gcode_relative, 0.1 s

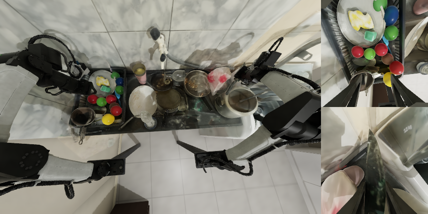R 511 -574 149, 48 -40 -78, -66 -75 -3, 41. L 410 371 210, 15 -2 -99, -17 -99 0, 63. Camera 172 10 666, 27 -5 -96, -6 -100 3

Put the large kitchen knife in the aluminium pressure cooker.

T1 G91 G1 X-3.4 Y2.1 Z8.7 A0.2 B0.1 C0.9 S0.0
T2 G91 G1 X0.0 Y0.0 Z0.0 A0.0 B0.0 C0.0 S63.3
